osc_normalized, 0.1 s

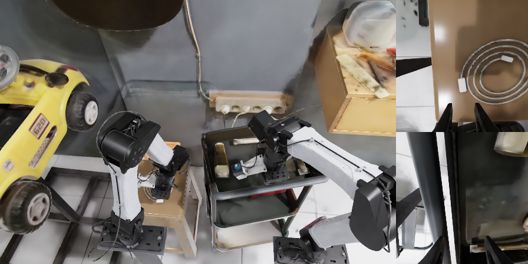R 189 -138 119, 9 4 -99, 96 26 10, 51. L 195 238 -86, -1 31 -95, 100 0 -1, 29. Camera -247 -16 887, 60 11 -79, 10 -99 -6

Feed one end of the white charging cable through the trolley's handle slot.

[-0.002, -0.002, -0.005, 0.000, 0.000, 0.000, -0.11, 0.000, 0.000, 0.000, 0.000, 0.000, 0.000, 0.41]
